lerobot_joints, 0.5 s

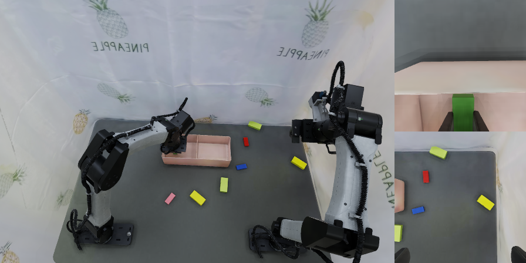R joints -13 78 98 -85 -5 -11, 274 -355 300, 44 0 -90, 0 -100 0, 94. L joints -37 114 79 -44 -7 -35, 342 82 32, 23 -2 -97, -2 -100 2, 18. Camera -117 -14 926, 52 1 -85, 4 -100 2
{"right_j1.pos": -12.5, "right_j2.pos": 77.6, "right_j3.pos": 97.8, "right_j4.pos": -84.5, "right_j5.pos": -5.5, "right_j6.pos": -11.4, "right_grip.pos": 100, "left_j1.pos": -36.8, "left_j2.pos": 114.3, "left_j3.pos": 79.4, "left_j4.pos": -43.8, "left_j5.pos": -7.0, "left_j6.pos": -35.0, "left_grip.pos": 19}

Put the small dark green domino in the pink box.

{"right_j1.pos": -12.5, "right_j2.pos": 77.6, "right_j3.pos": 97.8, "right_j4.pos": -84.5, "right_j5.pos": -5.5, "right_j6.pos": -11.4, "right_grip.pos": 100, "left_j1.pos": -36.6, "left_j2.pos": 115.2, "left_j3.pos": 78.4, "left_j4.pos": -42.2, "left_j5.pos": -8.6, "left_j6.pos": -34.9, "left_grip.pos": 0}
